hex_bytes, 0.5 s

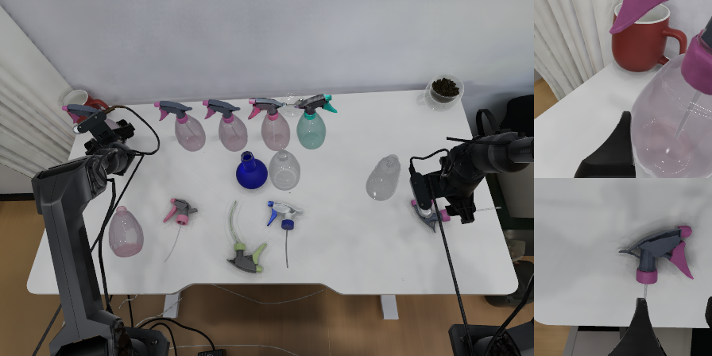R 336 735 313, 17 98 6, -9 -5 99, 50. L -547 778 585, -54 46 70, 78 -3 62, 75. Camera 850, -8 88 47, 100 10 0

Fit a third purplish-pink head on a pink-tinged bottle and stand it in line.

7D07D58A47F47AB7EE80B7D680381B800800800A56
